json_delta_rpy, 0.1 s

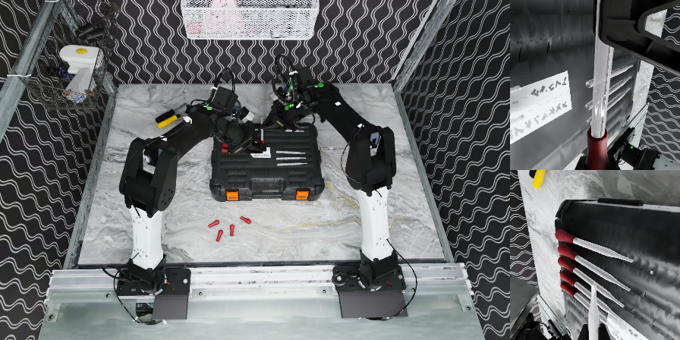R 451 -15 139, 2 75 -66, 0 -66 -75, 5. L 372 -2 137, -4 -77 -64, 2 -64 77, 10. Camera -148 40 944, 48 -2 -88, -2 -100 2

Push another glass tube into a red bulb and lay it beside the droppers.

{"right": {"rotation": {"roll": 0.1, "pitch": 0.1, "yaw": 0.0}, "grip": 0.00}, "left": {"rotation": {"roll": -0.1, "pitch": -0.1, "yaw": 0.1}, "grip": 0.00}}
